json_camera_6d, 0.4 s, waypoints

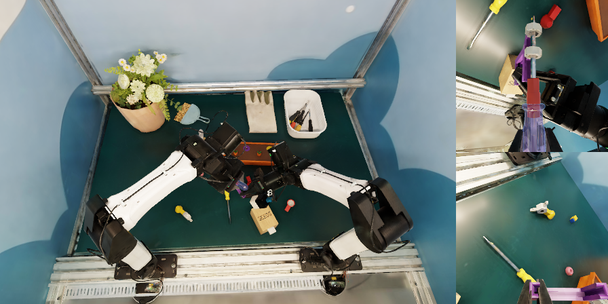R 56 145 855, -83 45 32, -53 -82 -22, 7. L 31 96 774, 47 44 77, 58 -81 10, 18. Camera 935, 1 -49 -87
{"right": {"position": [0.056, 0.145, 0.855], "rotation": [-0.160, 0.351, -0.923, -0.528, -0.820, -0.220], "gripper": 0.007}, "left": {"position": [0.031, 0.096, 0.774], "rotation": [-0.664, -0.400, 0.631, 0.584, -0.805, 0.104], "gripper": 0.018}}

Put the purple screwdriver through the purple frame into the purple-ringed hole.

{"right": {"position": [0.062, 0.147, 0.840], "rotation": [-0.158, 0.349, -0.924, -0.525, -0.822, -0.220], "gripper": 0.000}, "left": {"position": [0.032, 0.098, 0.773], "rotation": [-0.659, -0.402, 0.636, 0.589, -0.802, 0.103], "gripper": 0.000}}
